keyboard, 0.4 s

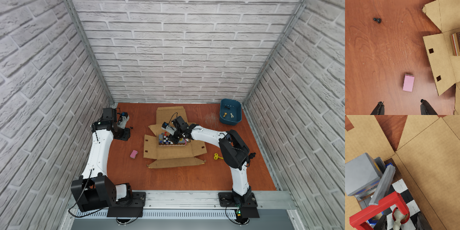R -7 832 482, -50 82 28, 48 -1 88, 35. L -264 698 418, 7 91 41, 98 1 -18, 38. Camera 901, 1 78 63, 100 -1 0

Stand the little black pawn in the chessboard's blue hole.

R> d1 r5 s1 q2 l1 L> x1
